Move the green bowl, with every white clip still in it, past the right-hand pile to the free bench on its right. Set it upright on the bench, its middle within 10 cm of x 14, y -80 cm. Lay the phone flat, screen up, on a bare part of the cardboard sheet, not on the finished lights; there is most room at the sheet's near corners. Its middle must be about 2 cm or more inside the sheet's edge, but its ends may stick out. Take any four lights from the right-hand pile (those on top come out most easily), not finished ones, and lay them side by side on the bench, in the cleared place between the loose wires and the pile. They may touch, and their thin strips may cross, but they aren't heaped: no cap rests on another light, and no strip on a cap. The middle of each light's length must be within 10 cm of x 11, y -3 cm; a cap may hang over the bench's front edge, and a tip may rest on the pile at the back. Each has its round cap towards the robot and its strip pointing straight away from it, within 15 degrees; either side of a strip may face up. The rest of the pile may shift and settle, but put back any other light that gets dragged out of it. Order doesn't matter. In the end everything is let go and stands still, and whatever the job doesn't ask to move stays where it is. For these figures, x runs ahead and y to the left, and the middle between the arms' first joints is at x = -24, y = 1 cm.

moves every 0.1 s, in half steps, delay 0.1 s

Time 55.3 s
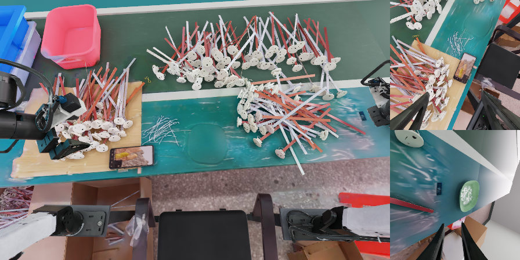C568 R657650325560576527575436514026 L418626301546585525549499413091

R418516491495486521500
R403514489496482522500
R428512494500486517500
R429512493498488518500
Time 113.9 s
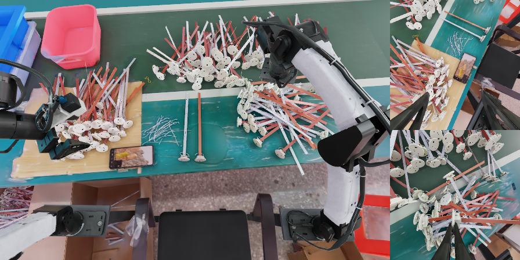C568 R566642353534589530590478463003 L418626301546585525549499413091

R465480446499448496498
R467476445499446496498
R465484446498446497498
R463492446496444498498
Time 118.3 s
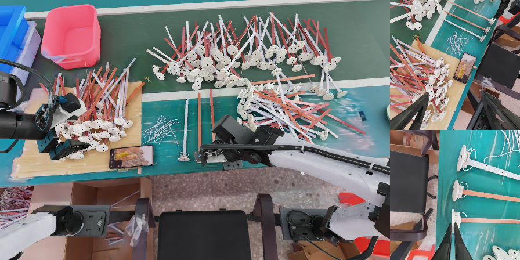C568 R515669293468594508485486598003 L418626301546585525549499413091

R507516493488502504498
R507514493488502504498
R507514493488502504498
R506514491488502504498
R506514491489502502498
R506514491489502502498
R506514491489502502498
R506514491489502502498
R506514491489502502498
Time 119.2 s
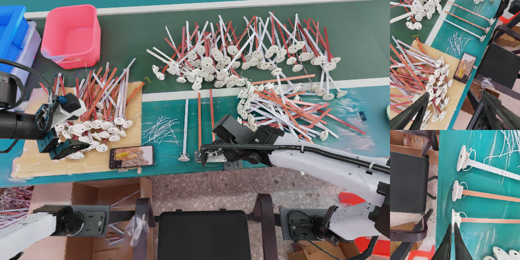C568 R515669293467594508485487598003 L418626301546585525549499413091

R507512493489502502498
R504510495492502503498
R501504497
hold
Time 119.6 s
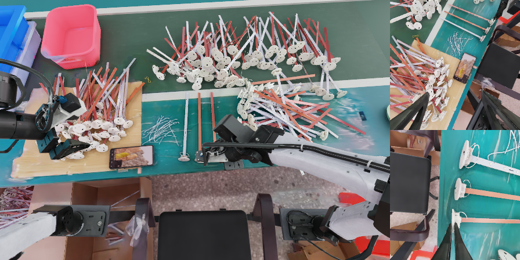C568 R516670292467594505486490599003 L418626301546585525549499413091

hold
hold
hold
R500502500498502501525
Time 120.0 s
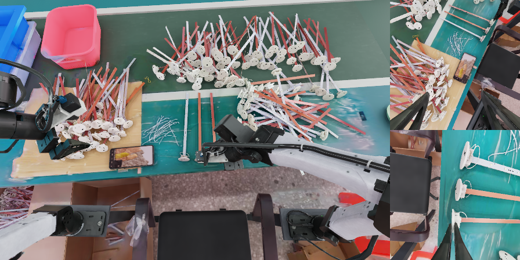C568 R516670292466594504486491599003 L418626301546585525549499413091

R500502500500500500525
R500500500500500500515
hold
hold
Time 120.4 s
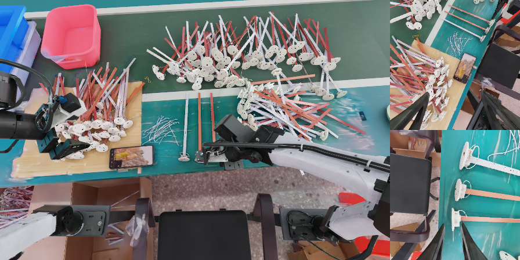C568 R515670292466594504486491599026 L418626301546585525549499413091

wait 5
R497468502507500507500
R493434505513500515500
R497410517516514520500
R499394530516526523500
R510418539510540518500
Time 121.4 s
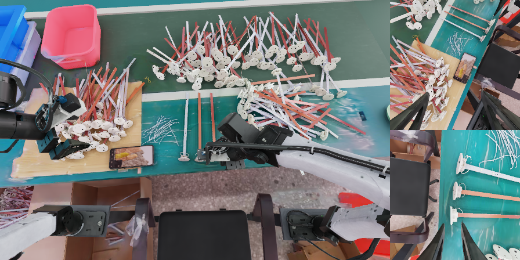C568 R515664293461592508489487599026 L418626301546585525549499413091

R517442546505550511500
R520454550502554506500
R518452551502558506500
R517448554505558507500
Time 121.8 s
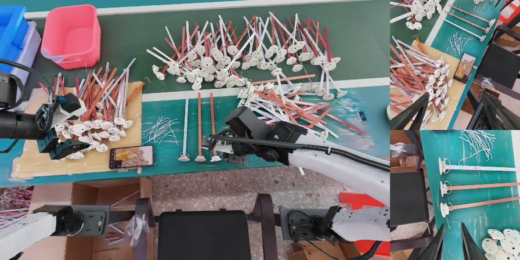C568 R518659298461590516512488599026 L418626301546585525549499413091

R517444556505560507500
R520446557505560507500
R518448558505560507500
R520452557505560507500
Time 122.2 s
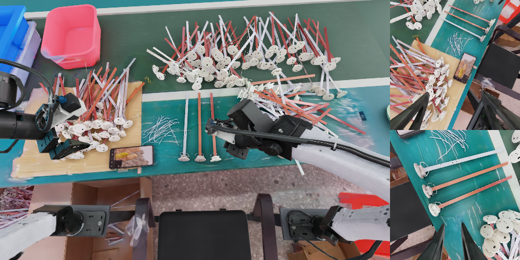C568 R521656304465591524539491592026 L418626301546585525549499413091

R520456557503560505500
R521462556501560504500
R521466556499560503500
R521468556501560502500
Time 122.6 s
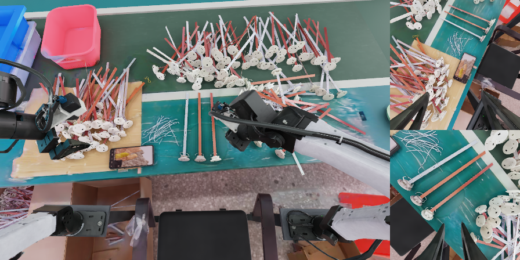C568 R524652310472591530563494577026 L418626301546585525549499413091

R520466557502560503500
R523464557502560503500
R524464556502560503500
R524464556504560502500
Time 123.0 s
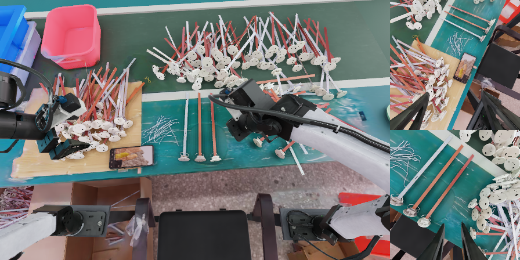C568 R527650316481592533582497557026 L418626301546585525549499413091

R523466555504560502500
R524466556504560502500
R525468558504560502500
R526468560506560501500
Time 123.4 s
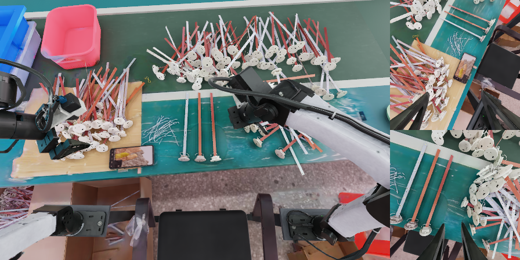C568 R531648323490594533595498532026 L418626301546585525549499413091

R526470560506558501500
R529472563506558501500
R531476566507558503500
R534482571507558503500
